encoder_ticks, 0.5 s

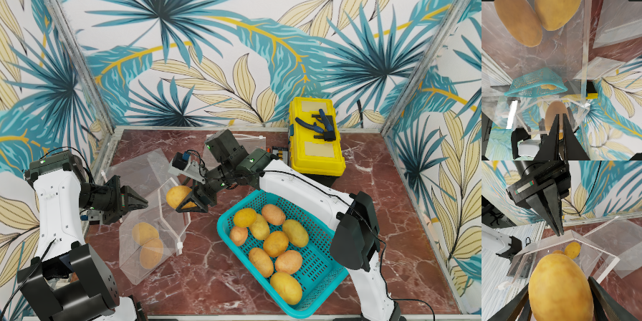R joints 49 124 118 -38 -42 -18, 272 199 233, -19 83 -52, 97 7 -24, 66. L joints 27 83 78 -89 45 -74, 256 297 230, 26 -66 -71, 96 27 11, 4. Camera -118 68 875, 63 -3 -78, -1 -100 3
2608,3464,3390,1614,1571,1841,66,2355,2992,2938,1032,2564,1202,4

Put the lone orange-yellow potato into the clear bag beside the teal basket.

2652,3636,3466,1792,1582,1888,48,2356,2994,2937,1026,2582,1209,0
